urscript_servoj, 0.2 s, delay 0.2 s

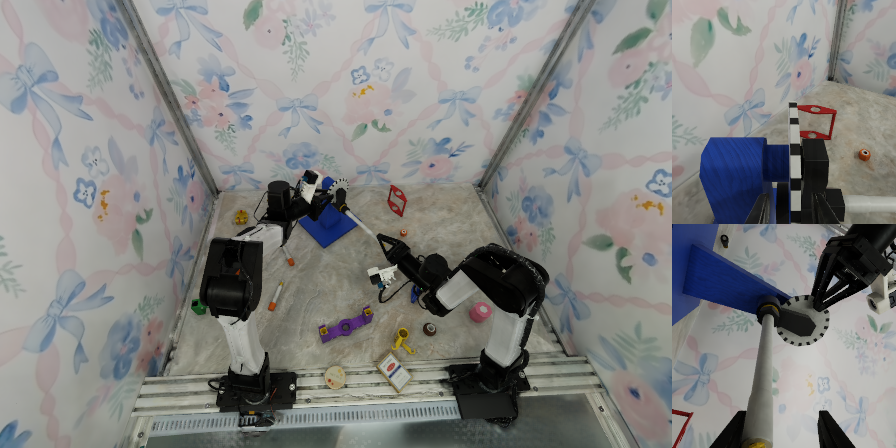R joints 32 110 27 88 -5 -115, 364 -55 159, 79 61 8, -32 28 91, 41. L joints -9 109 69 27 40 8, 502 109 219, 61 -77 -17, -78 -63 2, 24. Camera -123 113 859, 62 -3 -78, -5 -100 1
servoj([0.5655, 1.9263, 0.4746, 1.5354, -0.0957, -1.9984]) # right
rq_move(142) # right
servoj([-0.1631, 1.9044, 1.1957, 0.4700, 0.7034, 0.1463]) # left
rq_move(188) # left

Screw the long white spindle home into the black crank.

servoj([0.5694, 1.9321, 0.4758, 1.4837, -0.0854, -1.9972]) # right
rq_move(139) # right
servoj([-0.1663, 1.9044, 1.1957, 0.4741, 0.7033, 0.1413]) # left
rq_move(189) # left
